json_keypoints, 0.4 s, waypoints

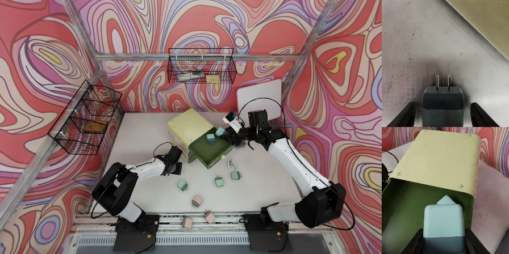R 341 -115 264, 45 69 -57, 82 -57 -5, 41. L 279 152 20, 39 -6 -92, -15 -99 -1, 63. Camera -129 53 883, 64 0 -77, -1 -100 0
{"right": {"points": [287.6, -197.5, 331.9, 316.3, -97.1, 265.2, 366.4, -132.0, 262.3]}, "left": {"points": [231.8, 158.8, 129.8, 272.3, 111.2, 19.3, 285.0, 193.0, 19.8]}}

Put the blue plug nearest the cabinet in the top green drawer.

{"right": {"points": [238.7, -121.0, 339.1, 273.0, -37.1, 256.8, 310.8, -68.0, 255.5]}, "left": {"points": [231.6, 158.7, 129.7, 272.3, 111.1, 19.2, 284.9, 193.3, 19.7]}}
